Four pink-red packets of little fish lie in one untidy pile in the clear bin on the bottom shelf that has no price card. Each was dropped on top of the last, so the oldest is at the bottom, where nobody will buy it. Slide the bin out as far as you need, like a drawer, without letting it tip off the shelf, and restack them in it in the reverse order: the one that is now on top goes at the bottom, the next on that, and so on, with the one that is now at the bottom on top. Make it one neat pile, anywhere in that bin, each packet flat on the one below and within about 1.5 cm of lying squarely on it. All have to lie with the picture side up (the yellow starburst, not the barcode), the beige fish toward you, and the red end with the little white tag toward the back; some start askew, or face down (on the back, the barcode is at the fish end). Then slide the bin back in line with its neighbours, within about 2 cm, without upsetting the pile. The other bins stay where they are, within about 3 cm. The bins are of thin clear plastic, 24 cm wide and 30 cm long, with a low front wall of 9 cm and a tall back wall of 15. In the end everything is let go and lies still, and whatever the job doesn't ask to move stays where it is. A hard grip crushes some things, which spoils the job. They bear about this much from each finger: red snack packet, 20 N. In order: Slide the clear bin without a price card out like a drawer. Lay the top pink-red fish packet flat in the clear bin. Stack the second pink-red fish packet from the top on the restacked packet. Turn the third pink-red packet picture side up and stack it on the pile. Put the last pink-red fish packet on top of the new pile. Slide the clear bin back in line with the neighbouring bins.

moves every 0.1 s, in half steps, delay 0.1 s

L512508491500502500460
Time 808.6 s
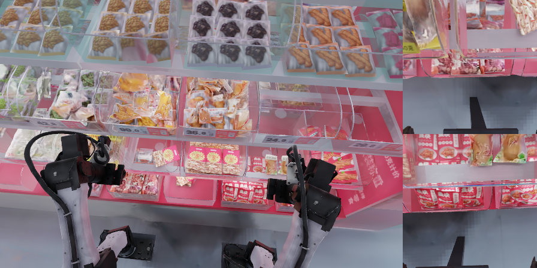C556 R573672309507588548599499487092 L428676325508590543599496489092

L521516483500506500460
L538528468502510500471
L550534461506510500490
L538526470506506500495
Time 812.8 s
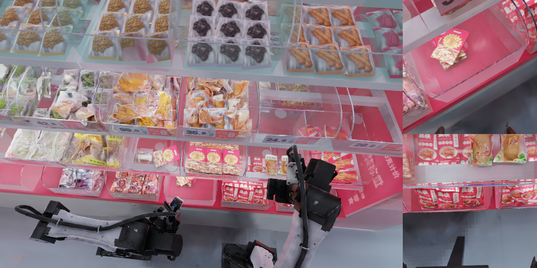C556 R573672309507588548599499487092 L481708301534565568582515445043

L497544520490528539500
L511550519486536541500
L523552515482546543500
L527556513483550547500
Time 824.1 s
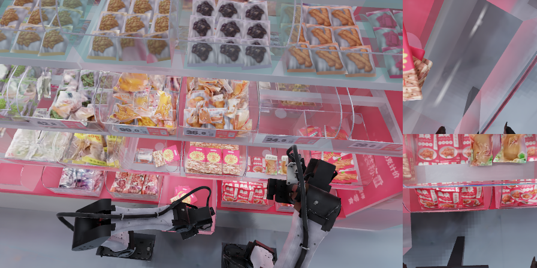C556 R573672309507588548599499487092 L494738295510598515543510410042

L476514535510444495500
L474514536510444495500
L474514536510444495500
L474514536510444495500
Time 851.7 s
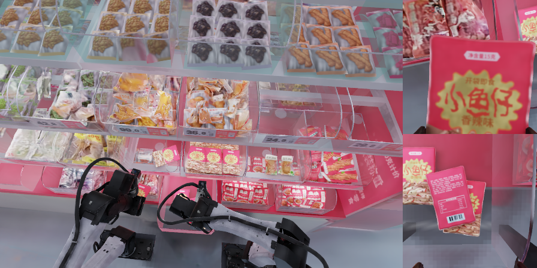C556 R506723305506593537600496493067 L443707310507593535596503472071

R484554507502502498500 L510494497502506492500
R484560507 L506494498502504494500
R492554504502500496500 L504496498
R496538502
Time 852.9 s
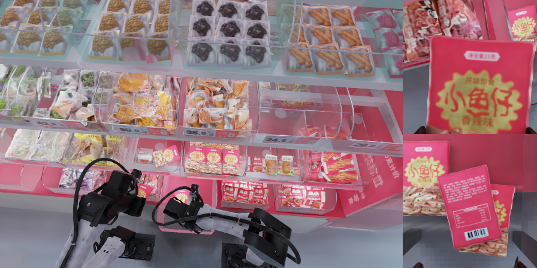C556 R499738308503592539600500492067 L444706310511593536595500468071

R506516500
R508512500
R508510500
R508510500
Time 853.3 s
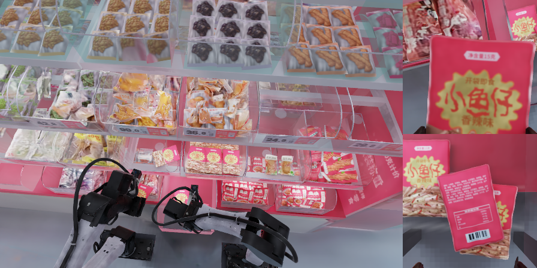C556 R498740308503592539600500492067 L444706310511593536595500468071

R508510500
R508506500
R504502502
hold
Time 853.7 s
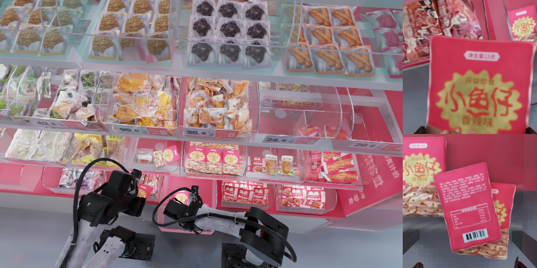C556 R499741308505592538600498492067 L444706310511593536595500468071

hold
hold
hold
hold
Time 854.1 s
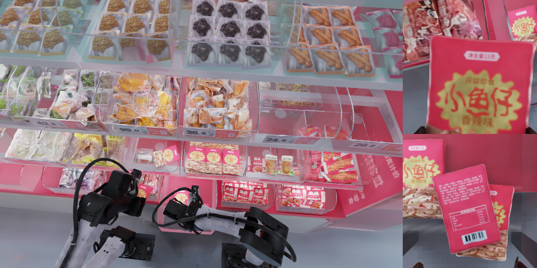C556 R499741308505592539600498491067 L444706310511593536595500468071

hold
R512522499492492494520
R524542501485484489520
R519564509479472491510
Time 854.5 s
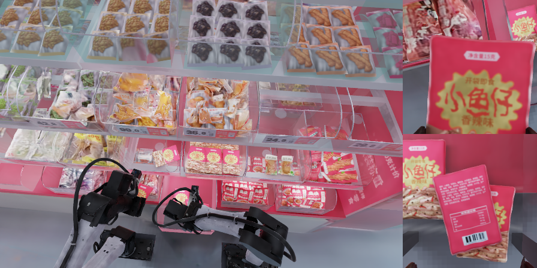C556 R500742308505592539600497493081 L444706310511593536595500468071

R507570520476468497500
R499562518478468499500
R499554510480468499500
R496546506482472501500
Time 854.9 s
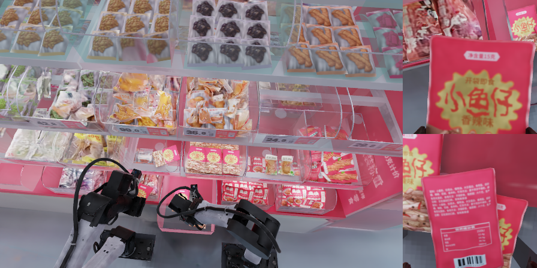C556 R500753312503594533600496504086 L444706310511593536595500468071

R498540506484478501500
R498530504486482501500
R498524504490488503500
R496520504494492504500
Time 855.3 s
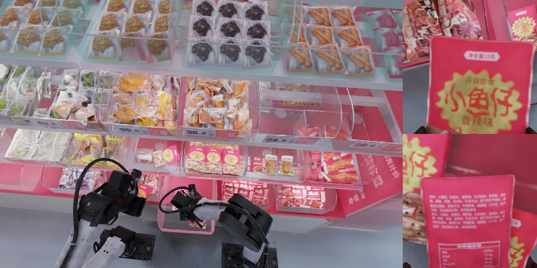C556 R500759314500596528599496513086 L444706310511593536595500468071

R498520504494494504500
R502520502494496502500
R502518504494498502500
R500518504
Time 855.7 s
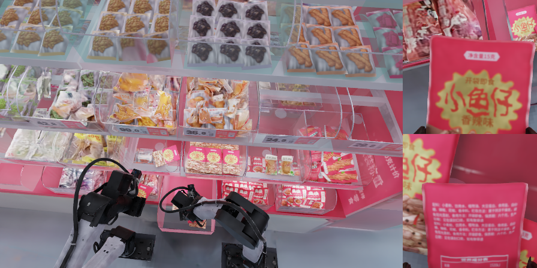C556 R499762315498596528599497515086 L444706310511593536595500468071

R500514504
R502508502
hold
hold
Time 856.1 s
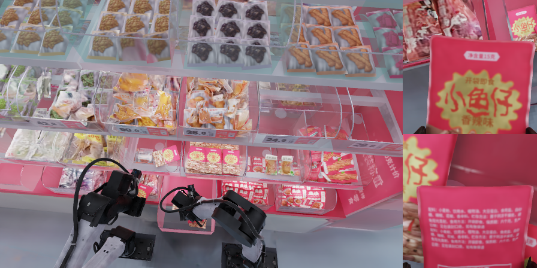C556 R499763315499596528599497515086 L444706310511593536595500468071

hold
R500502502496498504495
R500500500496498502495
R500502498498498502495
R500500498498498500495
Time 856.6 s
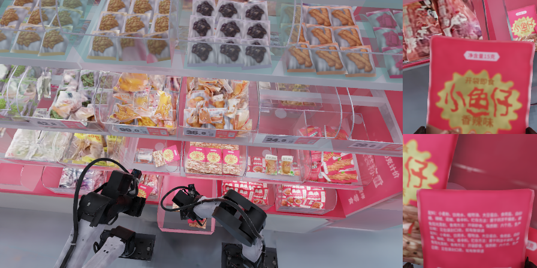C556 R499764316497596526599499516081 L444706310511593536595500468071

R500500498500500500495
R500500500500500500495 L500500500500500500508
R500500500500500500495
R500498500500500500495
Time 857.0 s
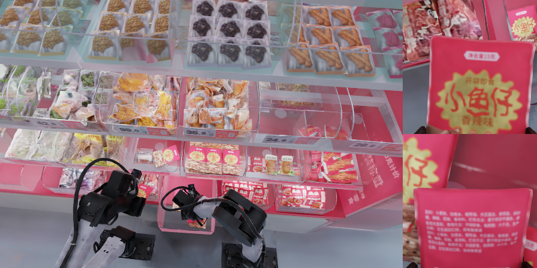C556 R499764316497596526599499516074 L444706310511593536595500468071

R500498500500500500495
R500498500500500500495
R500498500500500500495
R500498500500500500495
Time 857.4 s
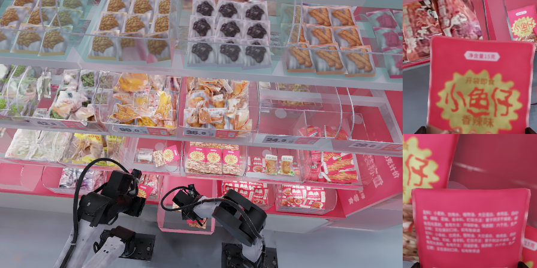C556 R499764315497597526599499516068 L444706310511593536595500468071

hold
hold
R500498500500500500508
R494486502502500504500
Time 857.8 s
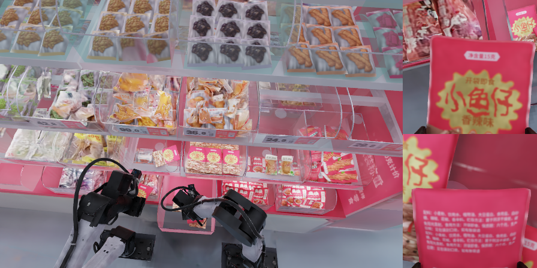C556 R499764315497597526599499516068 L444706310511593536595500468071

R488474507504500506500
R480452505507500510500
R470430506511500513500
R464410504511502517500
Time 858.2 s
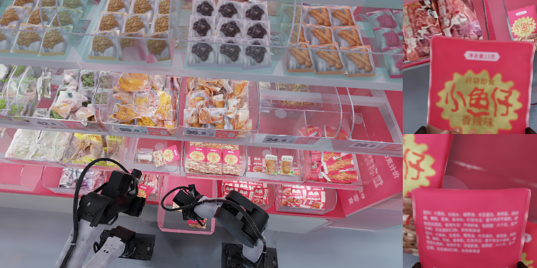C556 R500761315497597525599498517068 L444706310511593536595500468071

R460400500513502519500
R456410502513504519500
R462408498511504517500
R473404491509506516500
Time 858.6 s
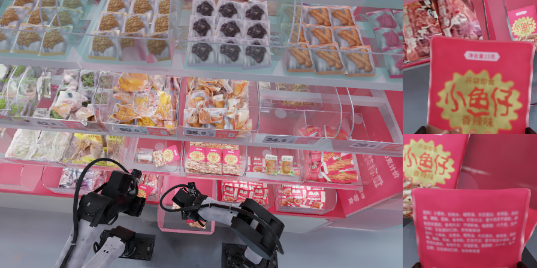C556 R498750313493596527599502517068 L444706310511593536595500468071

R476410493509506516500
R482404499511506519500
R496404498511508519500
R504402496511508519500
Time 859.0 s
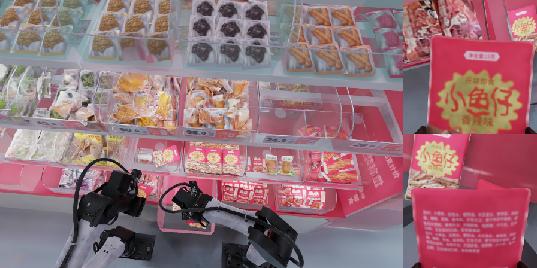C556 R500738310492596528599504515068 L444706310511593536595500468070

R506398500511508523500
R512400501511508523500
R518400501511508525500
R506424508509508522500
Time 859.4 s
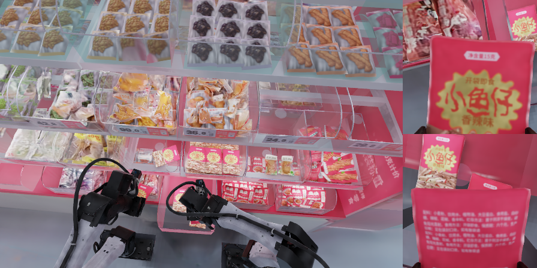C556 R505726307486594531599510513068 L444706310511593536595500468070

R514430507509508520500 L512506497
R530432502507508516500 L522512493500498500500
R544420500507508518500 L527516488498496502500
R524430505509504518500 L516516493498492502500
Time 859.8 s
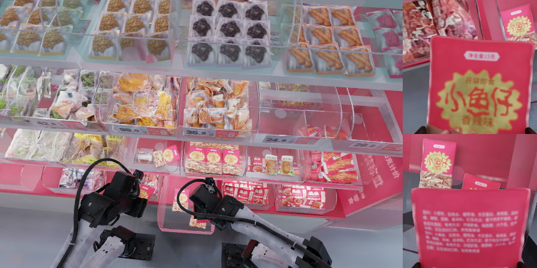C556 R512717306483593533598516508068 L446706309513593535594500466070

R528440506509502516500 L524526495498488504500
R542448504507500512500 L538534494498488508500
R558442503507502514500 L550542491498486508500
R538448504509498514500 L532536496500480508500
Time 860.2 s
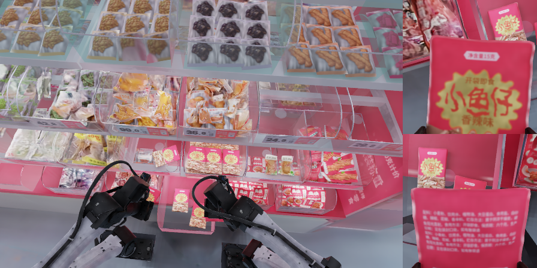C556 R521711305480592534598520503068 L453708307514593535593500464070

R538450504509496514500 L536534498504476508500
R548454503509494512500 L548534499506478506500
R562450504509496512500 L562542498506480508500
R536454506511490511500 L538536500506480508500
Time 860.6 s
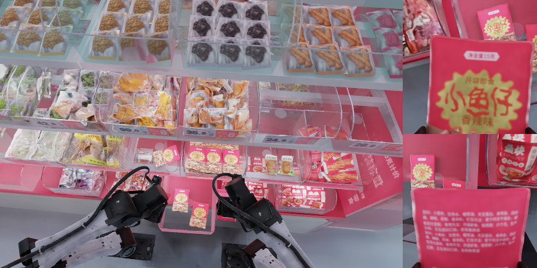C556 R532706305479591536597524497068 L463712305511593535595501468070

R530456506513486511500 L538536498508482506500
R536458504511486511500 L550540497510484501500
R550452503513490511500 L564548496510486501500
R529454508515484509500 L538542498506486506500
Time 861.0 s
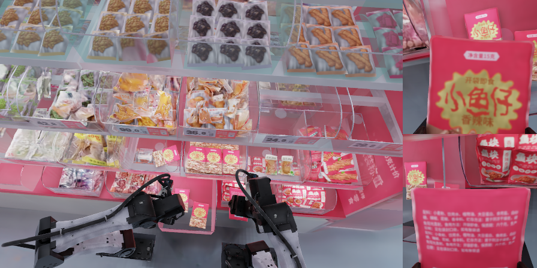C556 R543703304477590537596528492068 L473716305508592537596503473070

R514460507515480509500 L536544496508486506500
R512466505512482507500 L546548495510488501500
R520468505510488507500 L558558493510490501500
R515470509510488505500 L538548494508490504500
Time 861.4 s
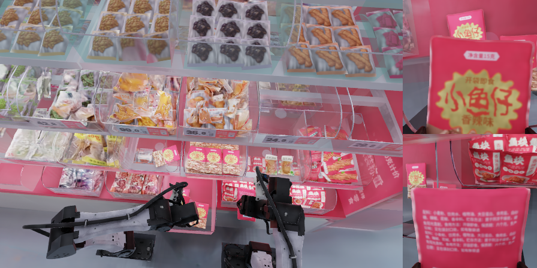C556 R549700303473589538595531493068 L483723304507592540597502478070

R503474512512488503500 L536548494508490504500
R495476512510488503500 L542546494510492499500
R495478510510492503500 L544548494510492499500
R495480510508494502500 L538540494510492499500
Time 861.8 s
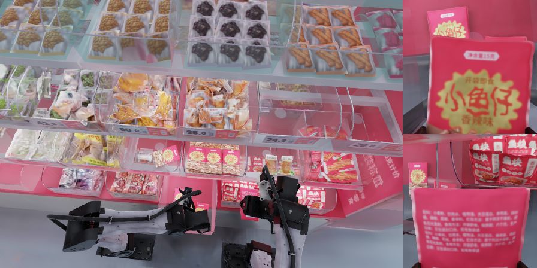C556 R550699303471588538595532497068 L491730302506591542598502482070

R495482510508496502500 L526526497508494500500
R495482510508496502500 L526518499508496500500
R496484508506498502500 L528514498508498498500
R496490506 L526514499508498498500
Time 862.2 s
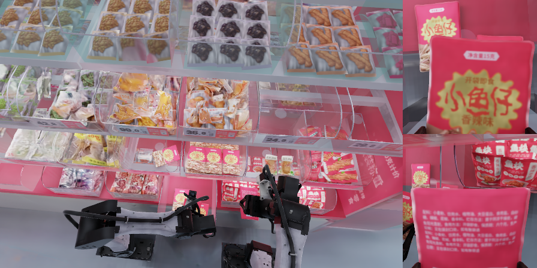C556 R550697304470587539594533499068 L496735302504590543599502485070

R498496504 L520514499508498500500
L520512499508498500500
L520512499508500500500
L520512497506500500500
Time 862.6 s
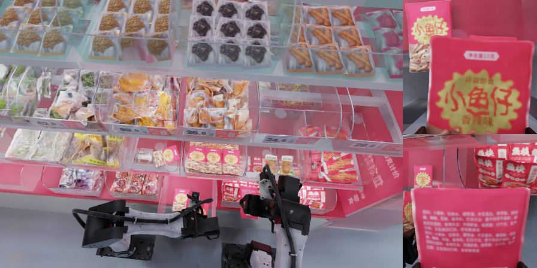C556 R550696304470586540594533500068 L499737301504590544599502486070

L518510497506500500500
L514506499506500500500
L510504499506500500500
L508502500506502500500
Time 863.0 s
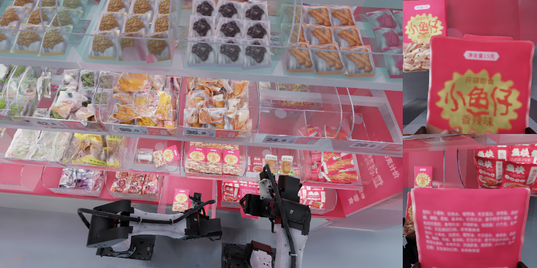C556 R550696305470586540594533500068 L500738301504590544599502487070

L506504500506502500500
L506504500506502500500
L504504500506502502500
L500504500
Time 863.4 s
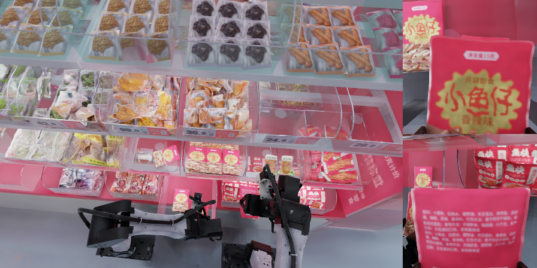C556 R550696305470586540594533500068 L501738301505589545599501487070

hold
hold
hold
hold
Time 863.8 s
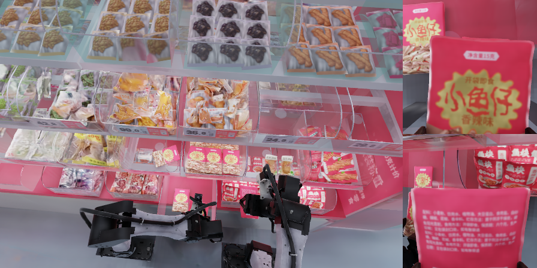C556 R550696305470586540594533500068 L501739301505589546599502486070

hold
L497510516490502499500
L492518535478502499500
L494546534474504499500
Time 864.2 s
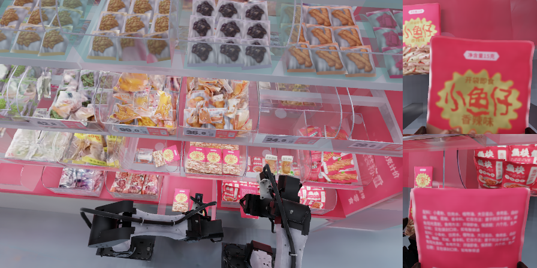C556 R550696305470586540594533500068 L503739302507589546599499487070

L497570522476508499500
L496572502480512503500
L488574493482510507500
L490564493486508503500
